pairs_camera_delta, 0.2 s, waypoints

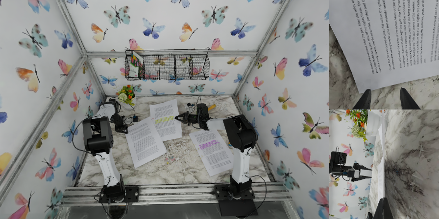R 84 58 946, -92 -3 40, 34 48 81, 1. L -259 137 932, 25 61 75, 21 72 -66, 40. Camera 873, 0 -63 -77

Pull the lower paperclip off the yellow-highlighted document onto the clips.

R: position x=-13 y=-4 z=-6 rotation rx=+2.9 ry=+1.7 rz=+1.3 grip=-1 | L: position x=+6 y=-24 z=-19 rotation rx=+3.6 ry=+1.4 rz=-2.0 grip=+1
